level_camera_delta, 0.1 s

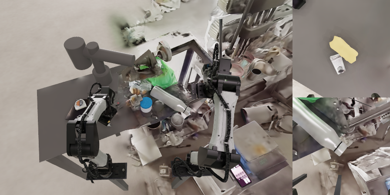R 253 638 459, -3 87 49, 100 1 4, 94. L -243 878 442, -11 99 8, 48 -2 88, 58. Camera 950, -2 83 56, 100 2 0

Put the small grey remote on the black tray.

L500508492498499500501
